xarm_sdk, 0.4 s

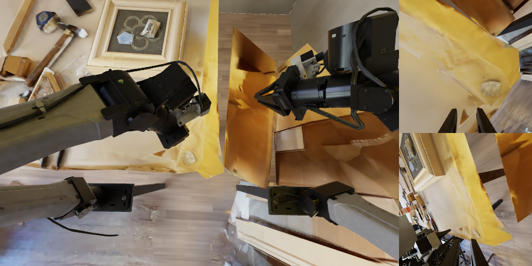R 253 -148 180, 30 58 -76, -37 -66 -65, 15. L 184 60 99, 5 -23 -97, -85 -52 8, 25. Camera 56 -1 564, 26 1 -97, 2 -100 -1
right.set_servo_cartesian([253.0, -147.8, 179.7, -139.3, 0.7, -28.8])
right.set_gripper_position(135)
left.set_servo_cartesian([184.1, 59.9, 98.6, 175.2, -12.8, -57.7])
left.set_gripper_position(230)

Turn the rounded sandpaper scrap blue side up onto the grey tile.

right.set_servo_cartesian([253.0, -147.8, 180.0, -139.3, 0.8, -28.7])
right.set_gripper_position(129)
left.set_servo_cartesian([121.0, 37.6, 58.6, 172.2, -8.6, -65.1])
left.set_gripper_position(238)
